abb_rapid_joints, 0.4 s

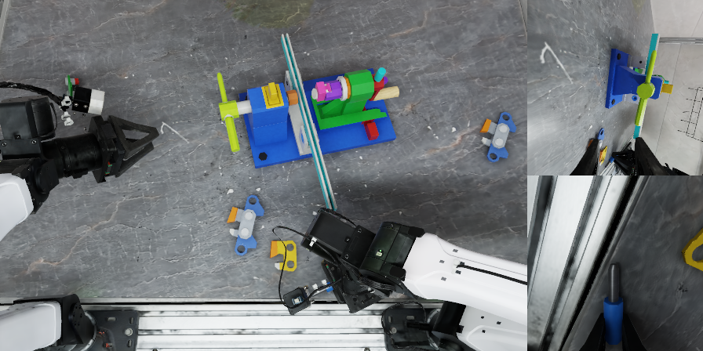R joints 61 74 31 -42 -5 -53, 79 -133 17, -5 12 -99, 91 41 0, 15. L joints 3 78 33 -9 53 -42, 300 188 117, 41 -78 -47, 22 -42 88, 33. Camera 3 6 815, 32 -1 -95, -1 -100 1
T_ROB_R: MoveAbsJ [60.5,74.1,30.9,-42.1,-5.5,-53.4], vmax, fine, tool0;
T_ROB_R: g_MoveTo 15.0;
T_ROB_L: MoveAbsJ [3.4,78.0,32.9,-8.8,52.8,-42.3], vmax, fine, tool0;
T_ROB_L: g_MoveTo 33.2;

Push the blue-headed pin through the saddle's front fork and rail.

T_ROB_R: MoveAbsJ [60.5,74.1,30.9,-42.0,-5.3,-53.3], vmax, fine, tool0;
T_ROB_R: g_MoveTo 0.0;
T_ROB_L: g_MoveTo 33.6;
